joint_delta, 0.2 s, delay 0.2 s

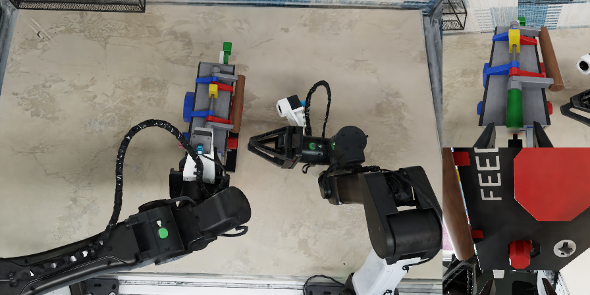R joints 10 110 34 80 -76 93, 309 -82 159, 7 100 1, 1 1 -100, 40. L joints -68 84 68 -34 -52 -43, 260 20 241, 87 -7 -48, -8 -100 0, 30. Camera 33 -11 1002, 30 0 -95, 3 -100 1

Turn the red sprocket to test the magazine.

R528508512490527494506 L500500500500500500501
